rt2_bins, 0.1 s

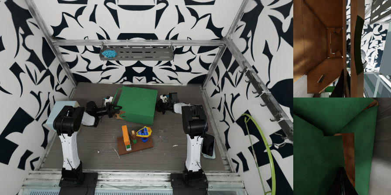R 466 -110 66, 29 83 -48, -18 -45 -87, 0. L 413 113 126, 24 -97 0, 1 0 100, 2. Camera -114 -63 914, 62 0 -78, 1 -100 1

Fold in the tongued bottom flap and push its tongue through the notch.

0 128 128 128 128 128 128 255 128 128 128 128 128 128 255
